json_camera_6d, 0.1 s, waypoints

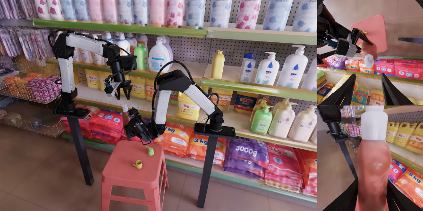R -162 109 1064, -57 -19 80, 81 -30 50, 53. L -188 -41 1022, 14 93 33, -91 -1 41, 57. Camera 774, 0 -86 -51
{"right": {"position": [-0.162, 0.109, 1.064], "rotation": [-0.143, -0.935, -0.324, 0.812, -0.298, 0.501], "gripper": 0.053}, "left": {"position": [-0.188, -0.041, 1.022], "rotation": [-0.391, 0.359, -0.848, -0.910, -0.011, 0.415], "gripper": 0.057}}

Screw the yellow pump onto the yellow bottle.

{"right": {"position": [-0.127, 0.102, 1.071], "rotation": [-0.135, -0.937, -0.323, 0.817, -0.290, 0.499], "gripper": 0.012}, "left": {"position": [-0.212, -0.056, 1.027], "rotation": [-0.376, 0.357, -0.855, -0.917, -0.010, 0.399], "gripper": 0.061}}
